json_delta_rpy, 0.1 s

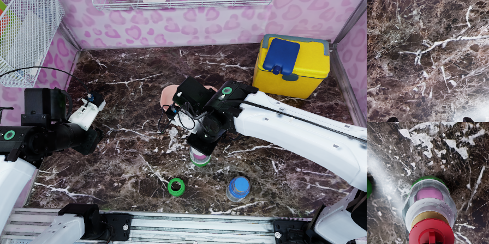R 223 -5 143, 11 20 -97, 87 -50 0, 3. L 237 301 174, 48 1 -87, -41 -88 -23, 51. Camera -4 -8 699, 46 9 -88, 4 -100 -8

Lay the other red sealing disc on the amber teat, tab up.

{"right": {"position": {"x": -0.2, "y": 0.0, "z": -0.6}, "grip": 0.00}, "left": {"grip": 0.56}}
